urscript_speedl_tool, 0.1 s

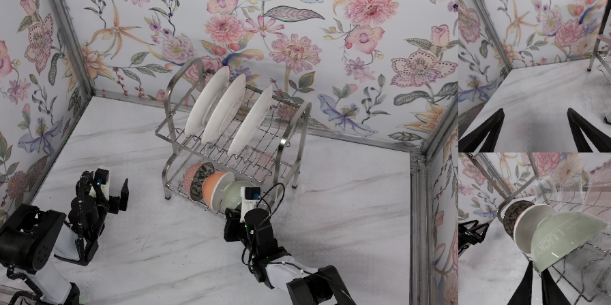R 3 1085 605, -44 41 80, 87 41 26, 11. L -339 1091 713, 11 16 98, 97 18 -14, 94. Camera 1204, 0 80 59, 100 0 0

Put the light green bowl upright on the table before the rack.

speedl(in_tool([0.026, -0.021, 0.001, 0.13, 0.14, 0.07]), a=5) # right
rq_move(255) # right
speedl(in_tool([0.000, 0.000, 0.000, 0.00, 0.00, 0.00]), a=5) # left
rq_move(0) # left
